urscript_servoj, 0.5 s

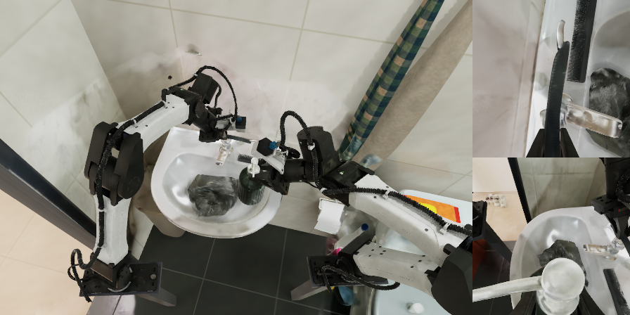R joints 33 63 41 -14 -33 -21, 219 -58 199, 26 83 -50, 95 -31 -2, 33. L joints -29 122 100 -46 19 68, 407 23 102, 15 -46 -88, -96 13 -23, 15. Camera -126 10 855, 51 -3 -86, -4 -100 1
servoj([0.5765, 1.1065, 0.7088, -0.2500, -0.5831, -0.3657]) # right
rq_move(165) # right
servoj([-0.5000, 2.1248, 1.7426, -0.8061, 0.3389, 1.1892]) # left
rq_move(215) # left

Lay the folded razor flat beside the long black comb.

rq_move(255) # right
servoj([-0.6718, 2.2272, 1.8895, -0.6777, 0.2418, 1.0869]) # left
rq_move(255) # left
